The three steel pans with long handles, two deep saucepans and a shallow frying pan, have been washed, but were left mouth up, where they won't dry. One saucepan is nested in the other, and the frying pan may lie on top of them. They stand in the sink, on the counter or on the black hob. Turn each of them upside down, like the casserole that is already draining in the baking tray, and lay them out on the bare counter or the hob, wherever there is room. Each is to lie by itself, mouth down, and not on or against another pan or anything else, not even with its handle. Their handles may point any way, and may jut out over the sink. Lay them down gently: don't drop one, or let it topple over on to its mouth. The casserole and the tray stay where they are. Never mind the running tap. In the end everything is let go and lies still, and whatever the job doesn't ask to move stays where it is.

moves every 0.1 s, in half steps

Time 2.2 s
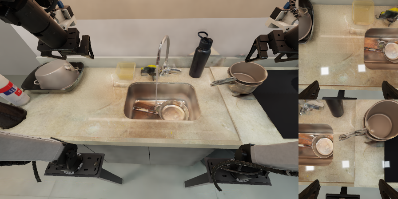C552 R592558341495590544600504503093 L441555343502588547600497501093

R523514514500504500460
R546528528499510501460
R547528532499508501468
R552532542500508503489
R553532546503506503495
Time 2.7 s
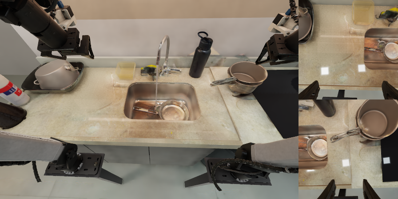C552 R600563344498591541600504496045 L441555343502588547600497501093

R562536548504508504500
R546528542506506503500
R545528543506504503500
R547526546506506503500
R562534551506508503500
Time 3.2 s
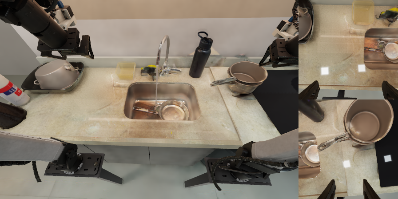C552 R611570351500591540599506488045 L441555343502588547600497501093

R549528542504506504500
R549524544506506503500
R552524544509506503500
R564530551507508501500
R552518544507506501500
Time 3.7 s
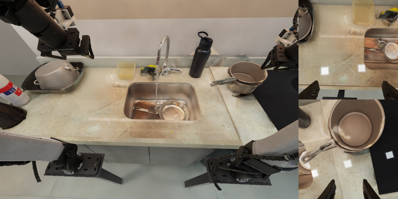C552 R622579357501592538598507480045 L441555343502588547600497501093

R552516547508506500500
R555514550511508500500
R567520554510510501500
R554516544507508501500
R554518544507508501500
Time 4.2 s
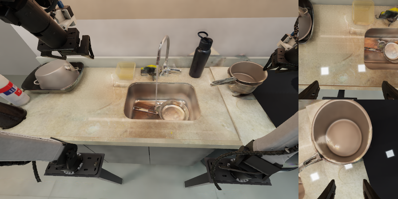C552 R632586363502592538596508475045 L441555343502588547600497501093

R552516544509510503500
R559516546510512501500
R553518540507510501500
R542514535507508501500
R534506533507506501500
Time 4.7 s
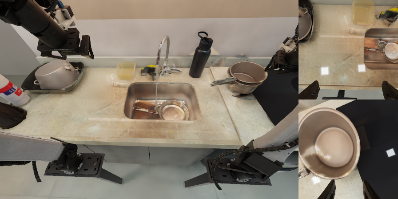C552 R641592369504592538595509469045 L441555343502588547600497501093

R530502529507506501500
R529502525507506501500
R524504521506506503500
R520504519506506503500
R520504519507504501500
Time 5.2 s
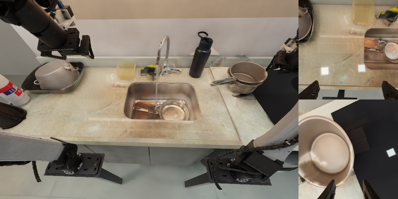C552 R645593371505592539594509466045 L441555343502588547600497501093

R520504519506504500500
R519502518506504500500
R514500517
R512496514
R510494513
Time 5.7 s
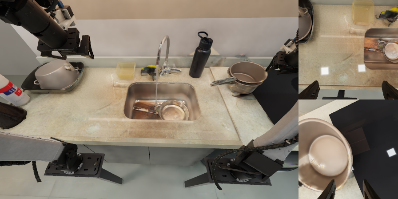C552 R646594372506592539593509465045 L441555343502588547600497501093

R510492513
R507498510
R503500506
hold
hold
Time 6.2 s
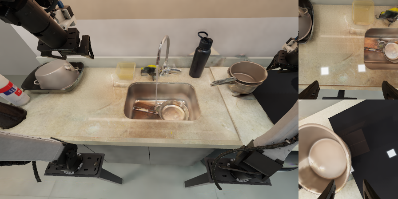C552 R648594374506591541593510464045 L441555343502588547600497501093

hold
hold
hold
R503520511503498497500
R505536518507498493500
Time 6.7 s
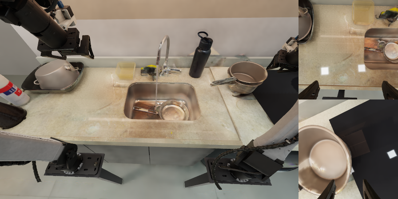C552 R648594375507590542593509465045 L441555343502588547600497501093

R505552521507498493500
R499548516504498493500
R503532517504500493500
R503524520503500494500
R500528517
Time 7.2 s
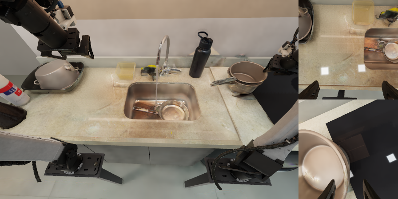C552 R650601378509588546593508465045 L441555343502588547600497501093

R497536511
R496534507
R494526503
R493524502
R492528503
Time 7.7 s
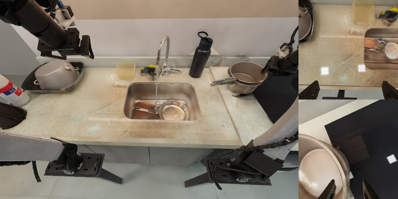C552 R651603380510588547593508465045 L441555343502588547600497501093

R492532503
R492532500494500500490
R490526496494500500490
R491522494494500500494
R491518494
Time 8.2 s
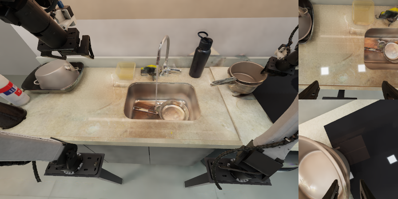C552 R651605381509588547593509465035 L441555343502588547600497501093

R491518494494500500500
R490518493494500500500
R491516494494498500495
R493510496496498499495
hold
hold
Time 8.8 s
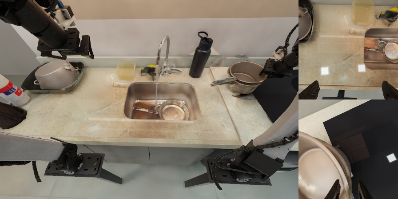C552 R650607380509589544593508465031 L441555343502588547600497501093

hold
hold
R500498500500500500470
R500498500500500500470
R500498500500500500488
